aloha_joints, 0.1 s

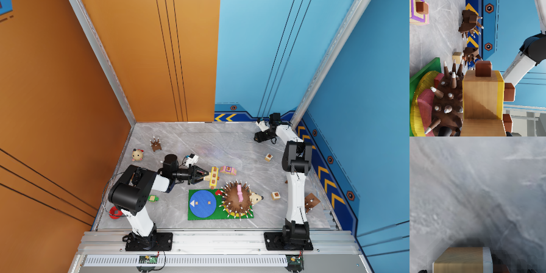R joints -5 148 125 -42 -14 -24, 597 -309 15, 44 21 -87, 38 -92 -3, 71. L joints -18 100 29 51 71 -72, 262 52 133, 1 -99 -11, 0 -11 99, 31. Camera -124 56 884, 65 0 -76, 0 -100 -1
[-0.307, 1.751, 0.514, 0.892, 1.232, -1.249, 0.33, -0.083, 2.582, 2.190, -0.726, -0.248, -0.412, 0.74]

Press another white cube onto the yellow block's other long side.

[-0.307, 1.751, 0.514, 0.892, 1.232, -1.249, 0.00, -0.073, 2.583, 2.201, -0.711, -0.226, -0.411, 0.74]
